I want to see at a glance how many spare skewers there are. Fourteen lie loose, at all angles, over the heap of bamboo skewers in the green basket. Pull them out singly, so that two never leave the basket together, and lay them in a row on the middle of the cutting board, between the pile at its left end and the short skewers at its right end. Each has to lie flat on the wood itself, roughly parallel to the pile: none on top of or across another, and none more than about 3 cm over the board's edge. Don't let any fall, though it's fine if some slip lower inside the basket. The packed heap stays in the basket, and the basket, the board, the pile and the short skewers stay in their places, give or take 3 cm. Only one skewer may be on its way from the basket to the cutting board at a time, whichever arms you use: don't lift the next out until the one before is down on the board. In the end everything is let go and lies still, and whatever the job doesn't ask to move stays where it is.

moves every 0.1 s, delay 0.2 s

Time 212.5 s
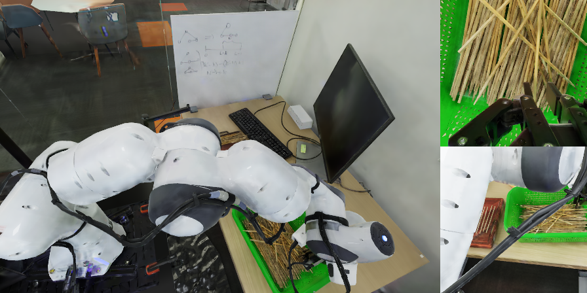C548 R588702308486598517578500563024e494577306

R500516503
R501516503
R502515502
R504514502
R505511501
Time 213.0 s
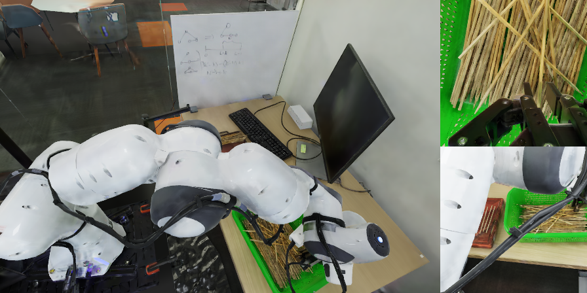C548 R586705309485597517578501563024e494578306

R506509501499501497500
R507508501499501497500
R507507501499501497500
R506507501499501497500
R505507501
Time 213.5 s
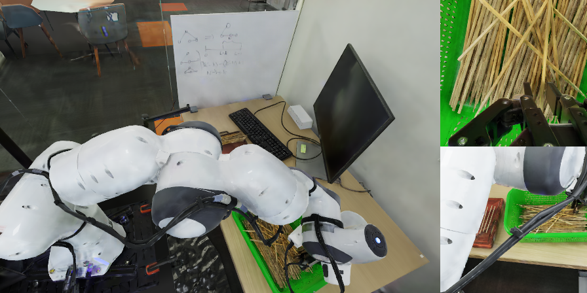C548 R586707309485597517578501563024e495579306

R503505501
R501503501
hold
hold
hold
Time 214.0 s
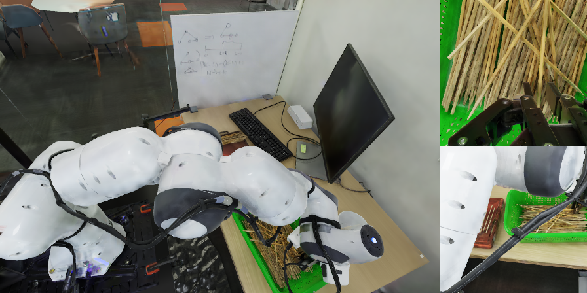C548 R587709309487598517578500563024e495580306

R500498499
R500498499
R500498499
R500498499
R500498499
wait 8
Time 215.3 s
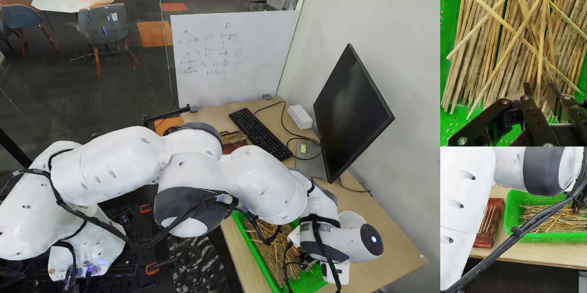C548 R588709309487598516578500562024e495580306

hold
R498500500500500501476
R498500500500500501476
R498500500500500501479
R498500500500500501488
hold
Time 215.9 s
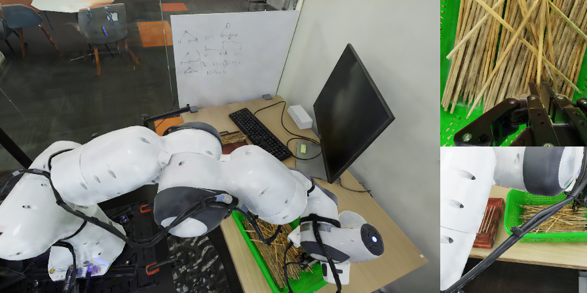C548 R588708309487598516578500562012e495580306

hold
hold
hold
hold
hold
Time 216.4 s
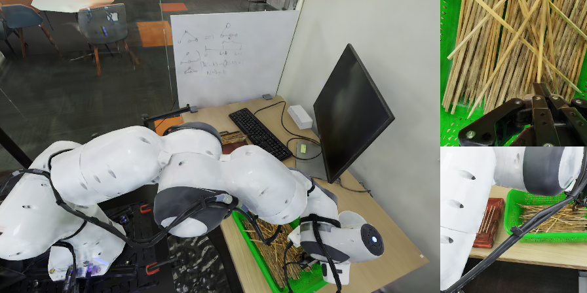C548 R588708309487598516578500562003e495580306

hold
R492495511
R483491523
R480489526
R482471522500497499497
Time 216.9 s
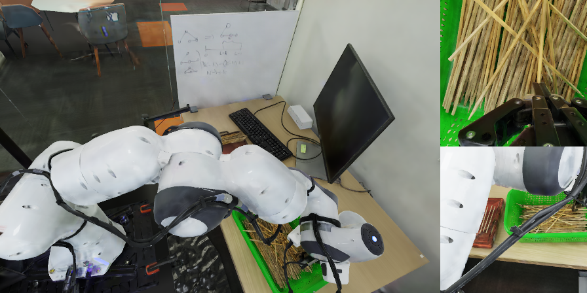C548 R587708310486598516578501562003e494579307

R487454514500494497497
R486448511500487495497
R481447513499480495497
R475453516498474495497
R472458521498472496497
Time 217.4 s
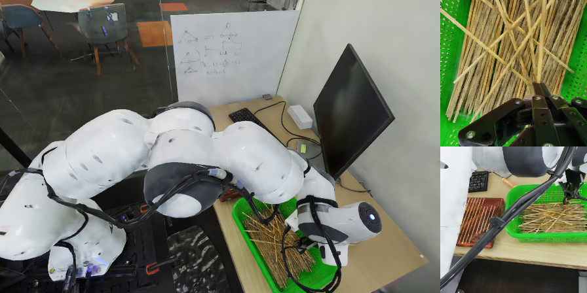C548 R584699318486598516576500565003e491571310

R471461523498471496497
R471462523499470495497
R472461522499470495497
R473460521499469495497
R475460520498469494497
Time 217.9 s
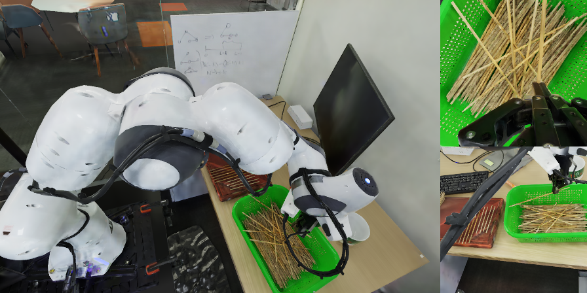C548 R577681327488599510551497586003e482556314

R475460521498469494497
R475460521498469494497
R475461521498469494497
R475461521498469495497
R475461520498470495497
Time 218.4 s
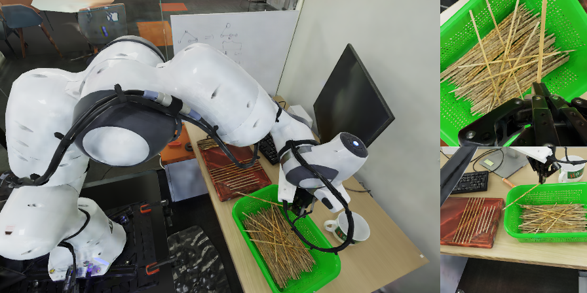C548 R571666336491599506519496598003e471545315

R476461520498470494497
R477461520498469494497
R477461520497469494497
R478461520497469494497
R483473513497477495497
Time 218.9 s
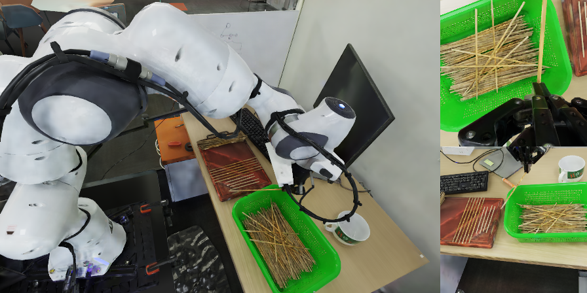C548 R564653345494600503489496599003e462537316

R489485505498484497497
R494495498498490498497
R497501495498493498497
R499503496498494498497
R500502496499495498497
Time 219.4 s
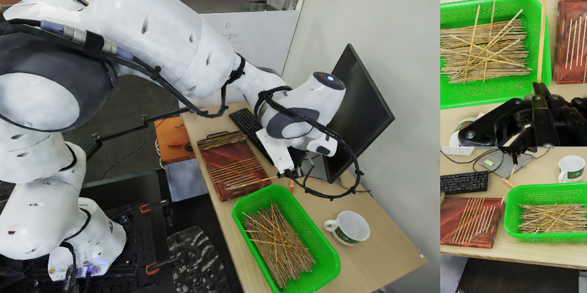C548 R559642351498600501467498594003e453533316

R501500498499496498497
R502499499500497498497
R503499500
R502500500
R502500500
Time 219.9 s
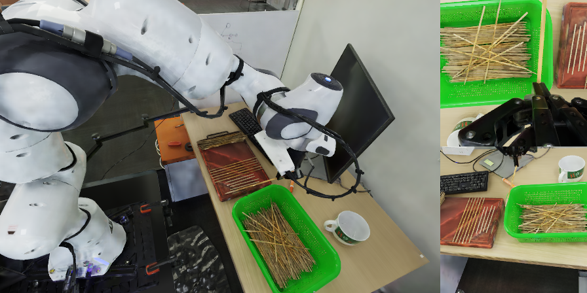C548 R558643350498600499462500593003e453533316

hold
hold
hold
R498508513
R495516526
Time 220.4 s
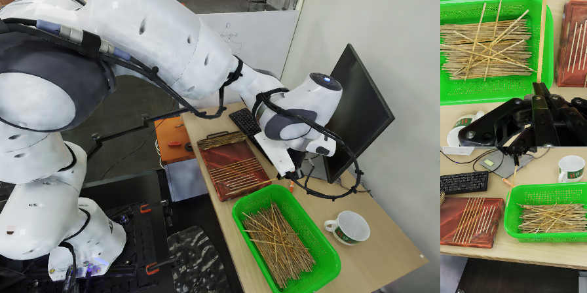C548 R559643350499600500462500592003e453532315

R493524537
R495522532
R497525534
R498527536499503500497
R498529540499504500497
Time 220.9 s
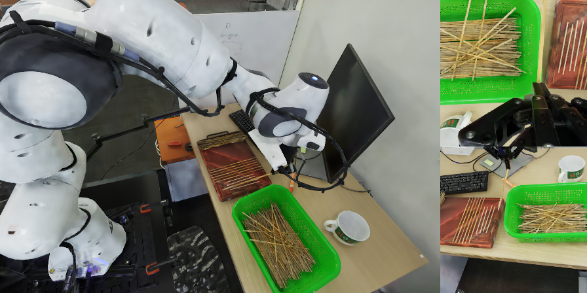C548 R556647358499600501459499591003e454533317

R499525533499504500497
R499526535499503500497
R499526536499503500497
R499529540499503501497
R501524534499503501497
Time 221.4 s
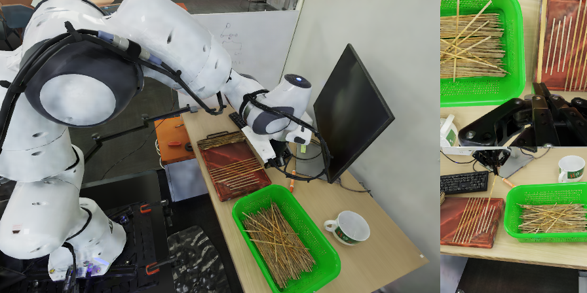C548 R553655370500600500460500591003e457535321

R502525536500504501497
R504526538500504500497
R503529543499504500497
R504525536499503500497
R503526538499503501497
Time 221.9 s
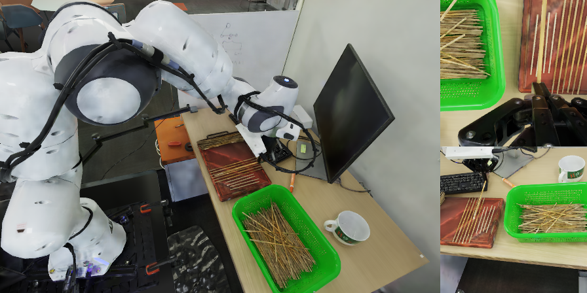C548 R550661380500600501460499591003e460538325

R503527539499503501497
R503530543499504500497
R504526536499504500497
R503529538499503500497
R503530538499503500497
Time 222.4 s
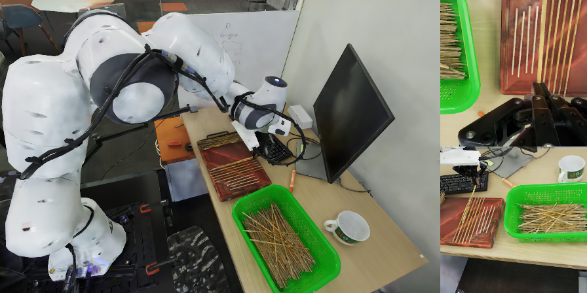C548 R547670394499600501460499591003e465543331

R503533542499503500497
R504529535499504500497
R504532535498504500497
R504535535498504500497
R504539537498503500497
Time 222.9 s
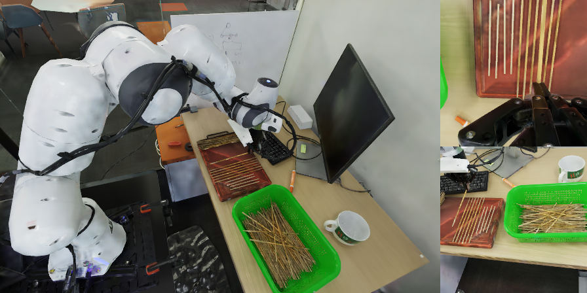C548 R544678406499600501459498591003e469550338

R505534531498503499497
R506539528498503499497
R507543526498504499497
R507546526498504499497
R507541522498503499497
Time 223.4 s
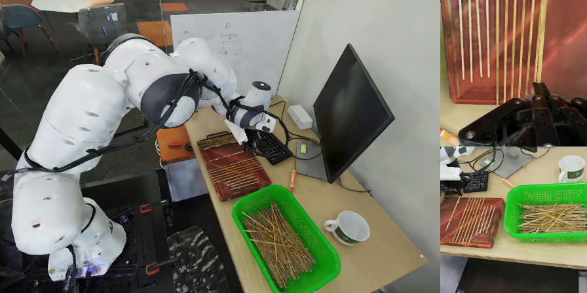C548 R542688416498600502460498591003e472557344

R508540517498503499497
R509536513498503499497
R509533509498503498497
R509530508498503498497
R508527507497503498497
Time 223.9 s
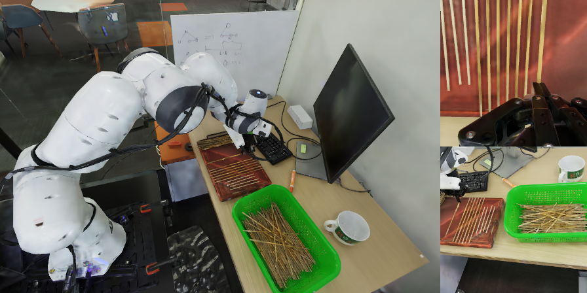C548 R541699421498600502460497592003e476566349

R507523507497503498497
R507521507497503498497
R506520507498503498497
R506520506498503498497
R506520505497503499497
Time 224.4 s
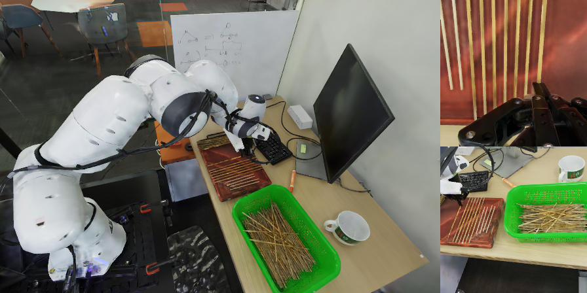C548 R541705422498600502460497592003e477570351

R506518504497503499497
R507515504497503498497
R506513503497503498497
R506511503497503498497
R506510503497503498497
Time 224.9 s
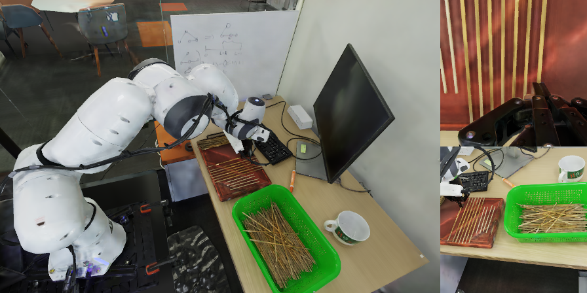C548 R541708423498600502460497592003e478573352

R506510503498503499497
R504509503498502499497
R502507502
R502504501
hold
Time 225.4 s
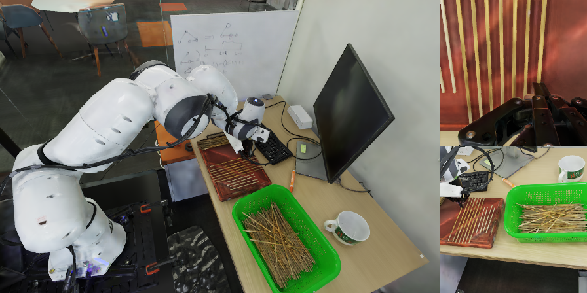C548 R543710424499600501462499592003e477574353

R500498498
R499497497
R498498497
R497498498
R498498498
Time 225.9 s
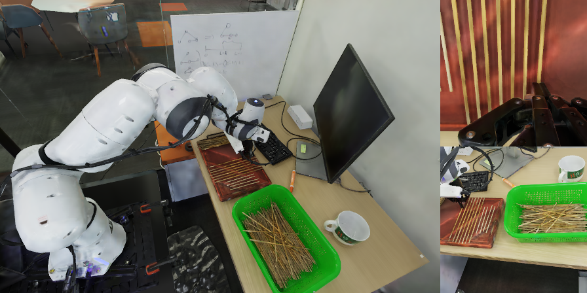C548 R543711424500600500462500593003e477576354

R498498499
R498497499
R498497499
R499497499
R499497499
R499498499
R498498499
R498499499
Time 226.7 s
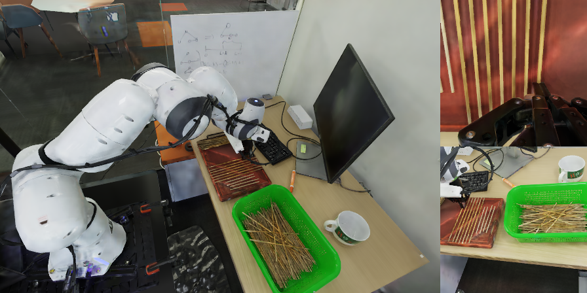C548 R543711424500600500462500593003e477576354

R498500499
R498500499
R498500499
R498500499500500500514
R498500499500500500506
R499500499500500500505
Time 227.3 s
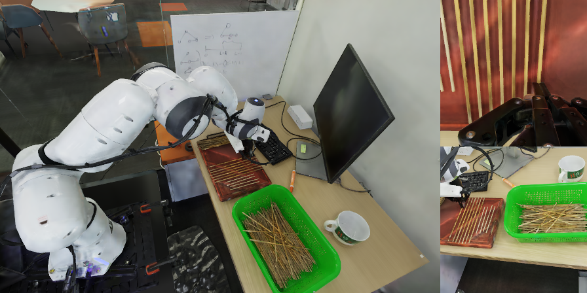C548 R543711424500600500462500593003e477576354

hold
hold
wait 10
R501478499500498500500
R501457496500495500500
R505446478500488500516
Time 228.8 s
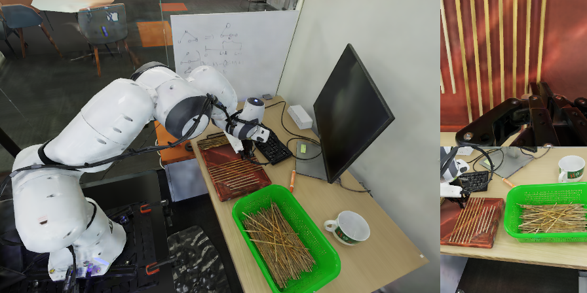C548 R543710424499600499462500593008e477574353

R507444458499482501516
R507456446499481502513
R506469441499481502500
R504479445499482502500
R502484450499482502500
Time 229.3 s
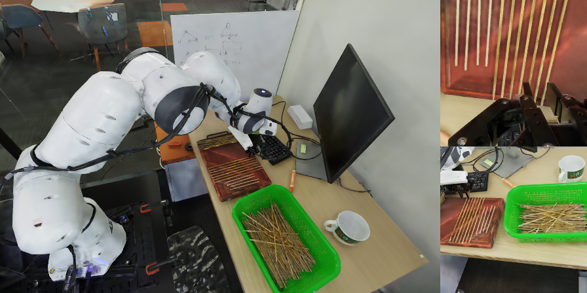C548 R548694415501600501449500586024e476564346

R503486454499482501500
R505485456499482501500
R506486455500483500500
R508487455500483500500
R508489454500483500500
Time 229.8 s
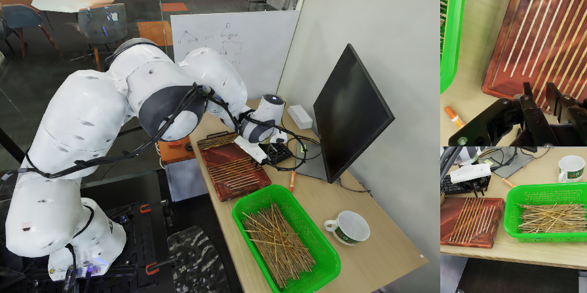C548 R551689397499600499434500575024e476556336

R510492454501482500500
R510494455501482500500
R511495456501483500500
R512498456501483499500
R513500457502483499500
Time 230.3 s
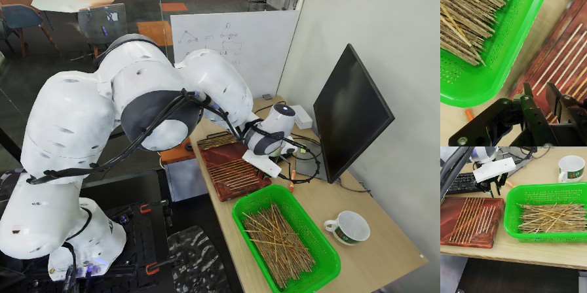C548 R555685377498600498419500559024e475551326

R513502457502483499500
R513503457502483499500
R514503457502482498500
R515503458502482498500
R515503458502483498500
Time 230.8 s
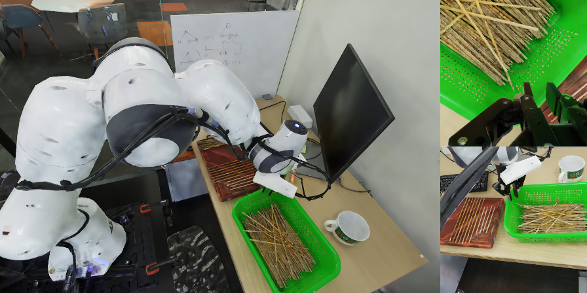C548 R559686359498600497409499542024e476550318

R515504458501483499500
R516504458501483499500
R516505459502483499500
R517506459502483499500
R517508458502483499500
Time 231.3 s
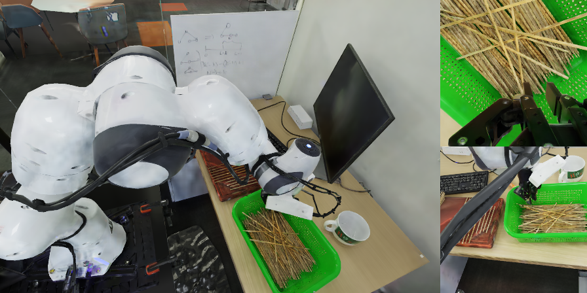C548 R563687341498600497403499522024e477550310

R518510458502483499500
R519513460502483499500
R520513464502484499500
R520512474502487499500
R521515481502490498500
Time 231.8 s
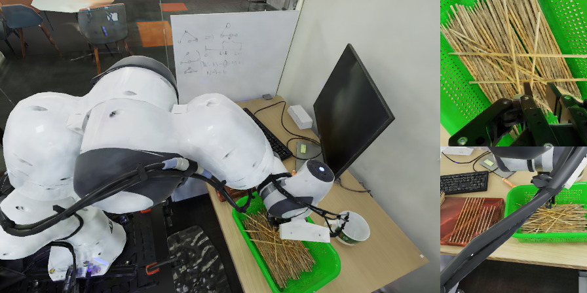C548 R566688323498600496400498503024e477550302

R520517487502492498500
R520518489503494498500
R519518490503495498500
R519516491502496498500
R519515492502496498500
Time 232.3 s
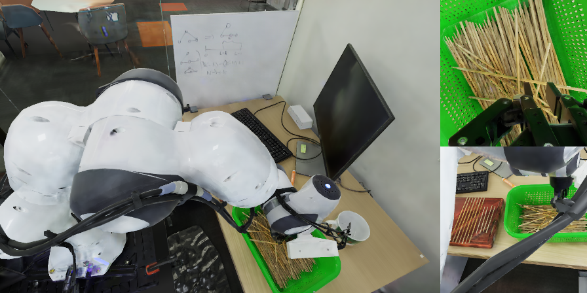C548 R568691314498600496400498492024e479552298

R519513494502496498500
R519513494502497498500
R518513493502497498500
R517513494502497498500
R517511496501498498500
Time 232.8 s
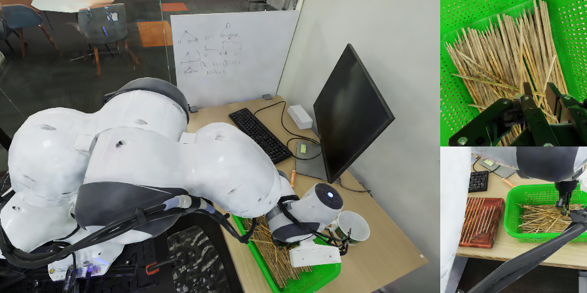C548 R569694311498600497401497489024e480555296

R516510498501498498500
R516508499501498498500
R515507500
R515507500
R515507500
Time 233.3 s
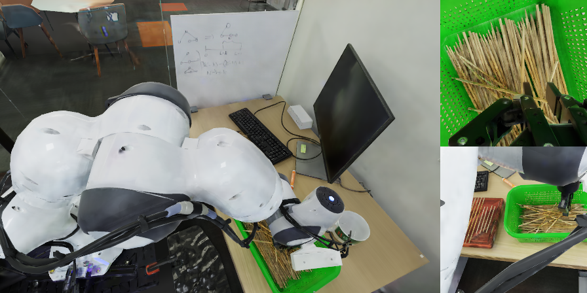C548 R570695309498600497401497488024e481556295

R513507500
R509506500
R505504500
R502502500
hold
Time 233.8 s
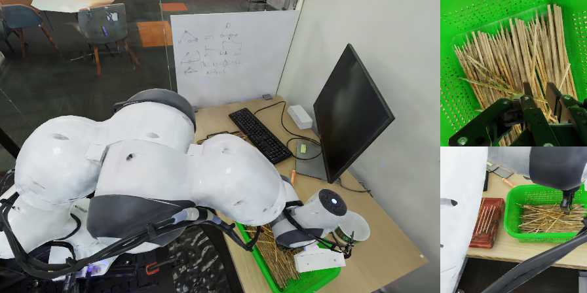C548 R573697310499600498401499486024e483558295

R499498500
R498497501
R498498501
R498498501
R498497500
R498497500
R498497499
